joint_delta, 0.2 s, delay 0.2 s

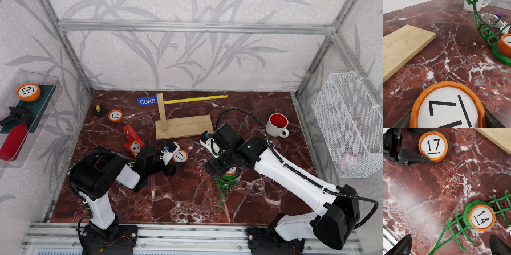R joints 45 78 68 -56 0 0, 225 -81 181, 30 29 -91, 71 -71 0, 87. L joints -28 104 23 55 23 9, 309 64 50, 54 -74 -40, -80 -60 3, 68. Camera -146 6 945, 57 0 -82, 2 -100 1

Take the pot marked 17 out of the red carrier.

R500500500500500500501 L480601609532468480490
